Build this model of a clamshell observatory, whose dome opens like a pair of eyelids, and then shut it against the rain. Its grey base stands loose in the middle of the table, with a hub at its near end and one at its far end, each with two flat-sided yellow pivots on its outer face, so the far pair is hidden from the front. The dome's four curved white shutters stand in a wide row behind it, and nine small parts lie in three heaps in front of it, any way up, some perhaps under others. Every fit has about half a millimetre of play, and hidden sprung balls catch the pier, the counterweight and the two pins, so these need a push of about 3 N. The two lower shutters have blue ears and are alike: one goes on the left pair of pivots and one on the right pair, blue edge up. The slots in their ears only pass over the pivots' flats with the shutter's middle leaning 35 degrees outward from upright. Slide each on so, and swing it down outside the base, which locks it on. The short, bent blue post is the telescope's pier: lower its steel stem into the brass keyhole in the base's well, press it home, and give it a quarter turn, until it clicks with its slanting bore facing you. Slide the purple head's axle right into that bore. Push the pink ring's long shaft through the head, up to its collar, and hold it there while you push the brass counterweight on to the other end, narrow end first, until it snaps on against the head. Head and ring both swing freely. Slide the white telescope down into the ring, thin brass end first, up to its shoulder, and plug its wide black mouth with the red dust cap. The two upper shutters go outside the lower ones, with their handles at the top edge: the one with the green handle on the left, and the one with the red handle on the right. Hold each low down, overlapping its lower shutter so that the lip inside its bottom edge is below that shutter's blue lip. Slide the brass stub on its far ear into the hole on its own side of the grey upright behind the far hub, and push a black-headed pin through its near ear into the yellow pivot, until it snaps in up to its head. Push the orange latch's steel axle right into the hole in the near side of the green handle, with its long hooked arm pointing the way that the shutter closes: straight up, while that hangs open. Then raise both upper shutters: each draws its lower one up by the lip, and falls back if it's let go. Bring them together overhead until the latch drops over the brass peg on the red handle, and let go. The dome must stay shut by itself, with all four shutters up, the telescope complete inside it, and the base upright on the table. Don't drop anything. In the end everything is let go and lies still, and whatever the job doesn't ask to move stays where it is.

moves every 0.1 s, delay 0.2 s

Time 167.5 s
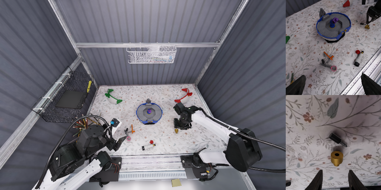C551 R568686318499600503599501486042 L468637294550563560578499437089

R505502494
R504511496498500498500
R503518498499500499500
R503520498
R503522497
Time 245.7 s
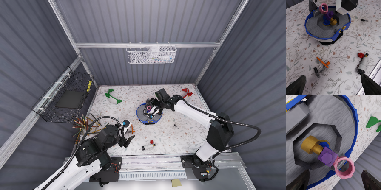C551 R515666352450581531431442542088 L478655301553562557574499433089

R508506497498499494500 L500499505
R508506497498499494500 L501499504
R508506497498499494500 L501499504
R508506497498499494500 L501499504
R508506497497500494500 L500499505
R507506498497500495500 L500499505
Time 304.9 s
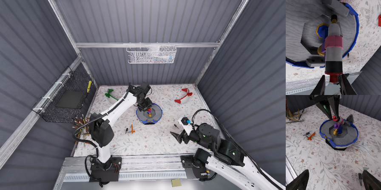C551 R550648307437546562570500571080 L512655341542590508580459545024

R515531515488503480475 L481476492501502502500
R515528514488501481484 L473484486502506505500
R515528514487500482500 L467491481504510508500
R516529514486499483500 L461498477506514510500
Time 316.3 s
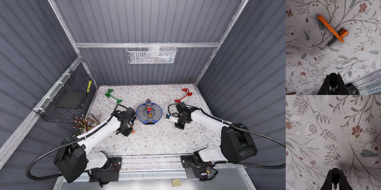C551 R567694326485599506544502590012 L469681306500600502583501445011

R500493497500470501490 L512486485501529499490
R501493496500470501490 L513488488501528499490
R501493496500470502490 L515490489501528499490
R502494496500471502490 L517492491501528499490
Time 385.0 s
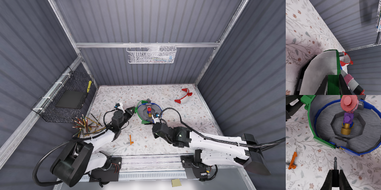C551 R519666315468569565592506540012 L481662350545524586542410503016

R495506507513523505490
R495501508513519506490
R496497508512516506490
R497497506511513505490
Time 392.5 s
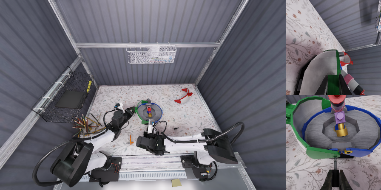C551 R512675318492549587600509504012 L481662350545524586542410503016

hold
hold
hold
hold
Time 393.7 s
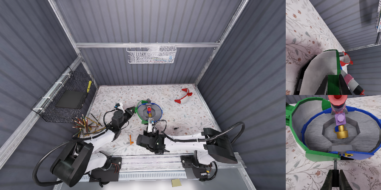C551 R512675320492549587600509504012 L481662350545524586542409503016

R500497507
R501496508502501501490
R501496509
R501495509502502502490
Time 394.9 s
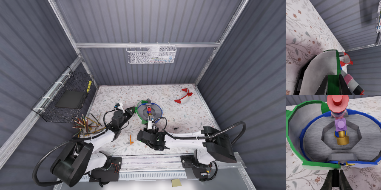C551 R511675324492549587599510504012 L481662350545524586542409503016

R502494506503502501490
R502494506503503501490
R502494506502503502490
R502494506502503502490
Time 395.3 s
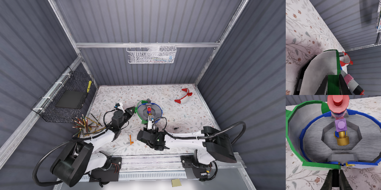C551 R511675324491549587599509505012 L481662350545524586542409503016

R502494506502503502490
R502494506502503502490
R502494506502503502490
R502494506502503502490
R502494506502503501490
R495499499499499502490
R489503493496496503490
R489503493496496503514
R489503493496496503512
R489503494497496503510
R490503493497497503500
R491502494497497502500
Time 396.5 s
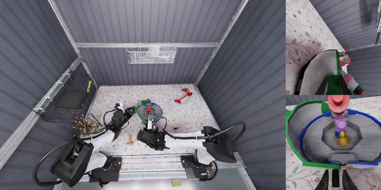C551 R511675324491549587599510505023 L481662350545524586542409503016

R492503494497497501500
R492503494497497501500
R493502494497497501500
R493502494498497501500
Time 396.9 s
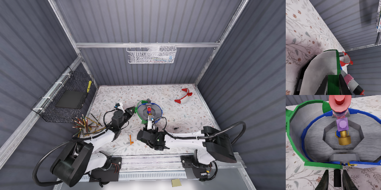C551 R511675324490549586599511505023 L481662350545524586542409503016

R493502494498497501500
R495501496498498501500
R497500497499499500500
R499499498
R500499498500500499500
R502498499
R503498500501501498500
R504495490 L498505500500501495490
R504493480 L496509500500501490490
R505490473500499498500 L495513499500501486490
R503486469499497499500 L495514499500500484490
R506482473497493499500 L495515499500500484490
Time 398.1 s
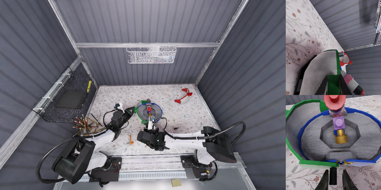C551 R512676322492550586600509504023 L480663350546521586538408502016

R509480478495489499500 L496515499500500484490
R512482482493484498500 L496515498500500483490
R514491481491479494500 L497515497499500483490
R514498480491475492500 L498510497498500488540
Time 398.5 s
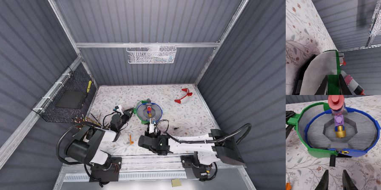C551 R514671316487551585599510509023 L479668351549512586524403500016

R511500481492472492500 L499505497498500493540
R509499481494471494537 L498502497498500495540
R506496481496470496537 L498506497496499496527
R504495481499469497520 L498510497494499497521
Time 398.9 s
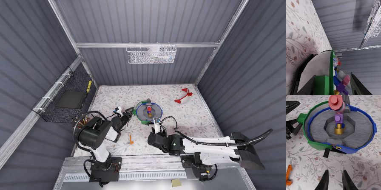C551 R519668314476557579597507524023 L478670351550506586515401498053

R503495481501469498500 L497512497494499497508
R498497484501475499500 L497513498493499498500
R496496484503476500500 L497513497493499498500
R495496485503478500500 L497513497493499498500
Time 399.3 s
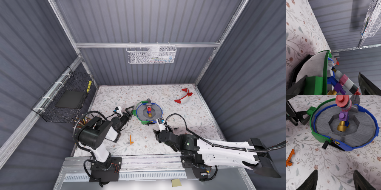C551 R525666311461559571589505545059 L479668351551503586514401495080

R498496485504479501500 L497513497493499498500
R495494487503483502500 L497513497493499498500
R494495487503484503500 L497513497493499498500
R495495487504484502500 L497513497493499498500
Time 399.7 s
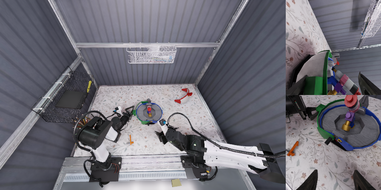C551 R527665309450557565580502560059 L479668351551503586514401495080

R497495487505483503500 L497513498494499498500
R497492487505483504500 L497513497494499499500
R494493489504486503500 L497511498495499500500
R492495490502489503500 L498507498497499500500
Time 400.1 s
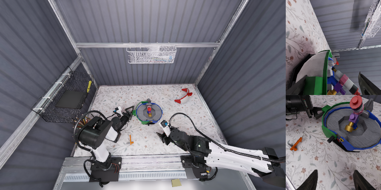C551 R529665308443555562573499568059 L479669351551504586512401497080

R490497491501491502500 L498507498497499500500
R491498492500493503500 L498507498497499500500
R492497492500494503500 L498507498497499500500
R492497493500494503500 L498507498497499500500
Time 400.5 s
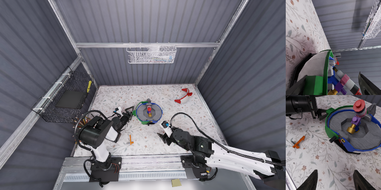C551 R529664307440553560569498572059 L478670350551504586512401498080

R492497493500495503500 L498507498
R492497493500495503500 L498506499
R492497493500495503500 L499506499
R492497493500495503500 L499507499
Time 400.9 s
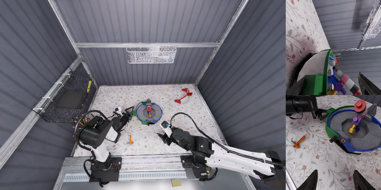C551 R529664307440553559569497572059 L478670350551504586511401498080

R492497493500495503500 L499507499
R492497493500495503500 L499506499
R492497493500495503500 L499506499
R494498494500495503500 L499507499
R495499495500496502500 L499507499
R497499496500497502500 L499507499
R497498497 L499507499
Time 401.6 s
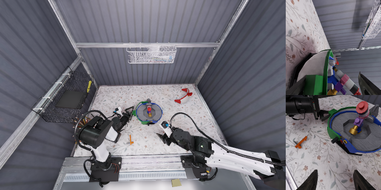C551 R528664307438552558567498574059 L478670350551504586511401498080

R498498497 L499506499
R498498498 L499506499
R499498498 L499507499
R499498498 L499507499
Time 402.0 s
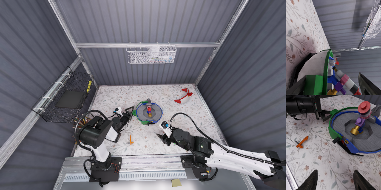C551 R528663306436552557566499575059 L478670350551504586511401498080

R499498498 L499506499
R499498498 L499506499
R499498498 L499506499
R499499498 L499507499
R499499498 L499507499
R499499498 L499506499
R499499498 L493506490
R499499498 L488506481
R499499498 L483505475497500502500
L483496474
L488494477499501504500
L493501477494502507500
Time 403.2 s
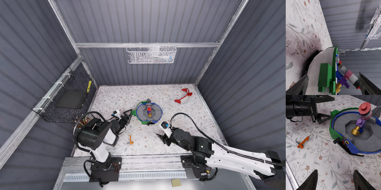C551 R528663306436551557566499575059 L474672344550508586512401503080

L497510479487504513500
L498526480479504517500
L499543480471505522500
L500552481466505524500
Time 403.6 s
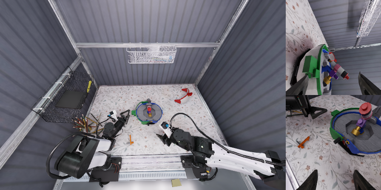C551 R527663306436551557566499575059 L472662338551503586514401496080

L501553478465507525460
L500551473465508525460
L500548470467509525461
L500543467468510524482
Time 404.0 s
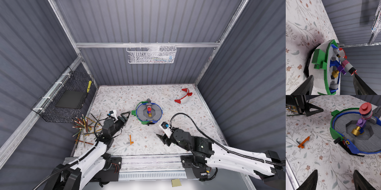C551 R527663306436551557566499575059 L472665335551527582530405512052

L498538466470511523490
L496533466472511523500
L495531465473512522500
L495530463473513522500
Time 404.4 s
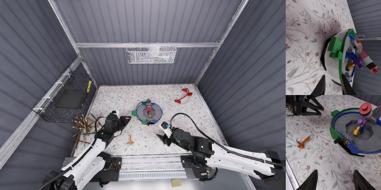C551 R527663306436551557566499575059 L474671331550553568548417529024

L494527463473514521500
L494525462473515521500
L493522461474515520500
L493521460474516519500
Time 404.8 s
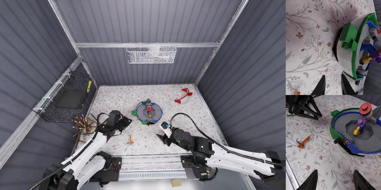C551 R527663306436551557566499575059 L475675326547572551564433537024

L491519459474516519500
L490518459474516519500
L490516457474517518500
L489514456474517518500
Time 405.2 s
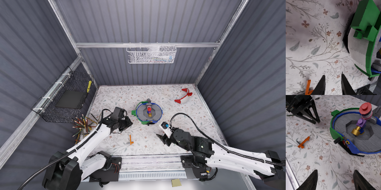C551 R527663306436551557566499575059 L477678322542586531578449537024

L488513456473518517500
L487511456473518517500
L486508460478513514500
L485505460478513513500
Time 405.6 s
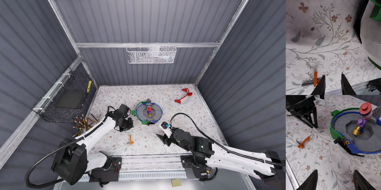C551 R527663306436551557566499575059 L478682317534593510588465531024

L485503461479512513500
L486503463478512513500
L485502465481509511500
L484500465481509511500
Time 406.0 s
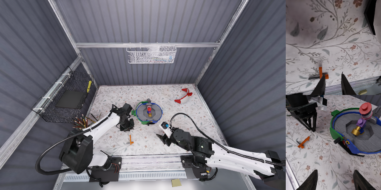C551 R527663306436551557566499575059 L478684314528596496594474524024

L484499465481509512500
L486499464479511512500
L485499464480510512500
L483497466482507511500
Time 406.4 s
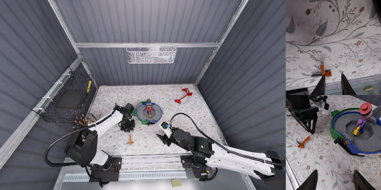C551 R527663306436551557566499575059 L479685312523596487596480518024

L483495469485505510500
L483493472487503509500
L484494473487502508500
L484494473487502508500
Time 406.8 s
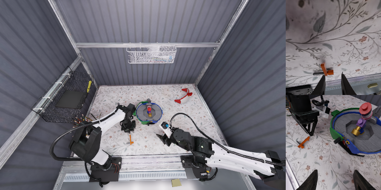C551 R527663306436551557566499575059 L479686310519596481598483514024

L484494473487502508500
L485494473487502508500
L485494473487501508500
L485494474487501508500
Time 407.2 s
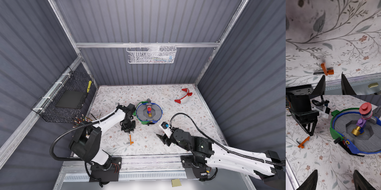C551 R527663306436551557566499575059 L479686310519596480598483513024

L484494474487501508500
L485494474487501508500
L485494473487501508500
L485494473487502508500
L484494473487501508500
L485494473487501508500
L485494474487501508500
L485494474487501508500
L485494474487501508500
L485494473487501508500
L485494473487501508500
L485495474488501508500
L485495475488501508500
L486495476488501508500
L486495476489501508500
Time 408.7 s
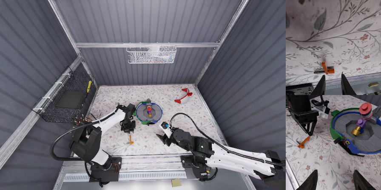C551 R527663306436551557566499575059 L478686309519596479598484513024

L486495476489501507500
L486495476489501507500
L486495476489501507500
L482494469486502509500
L479493463483502511500
L477492460481502512500
L479492462482502511500
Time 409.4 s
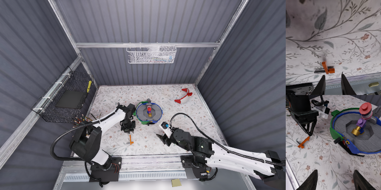C551 R527663306436551557566499575059 L478686308518596478598485513024

L481493467484502510500
L483493470486501509500
L485494475488501508500
L487494478490501507500
